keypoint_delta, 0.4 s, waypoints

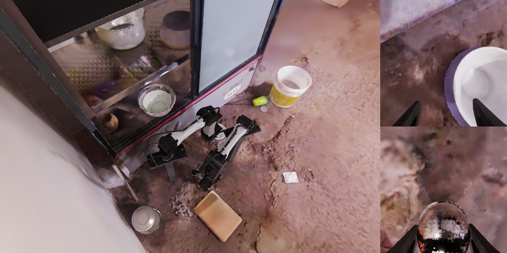R 91 1435 413, -29 94 18, 32 -9 94, 65. L 138 1395 761, 1 81 59, 99 -9 11, 68. Camera 1488, 0 86 51, 100 0 0

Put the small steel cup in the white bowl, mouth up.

R517454500521506577494452557 L497448505539535419496542422
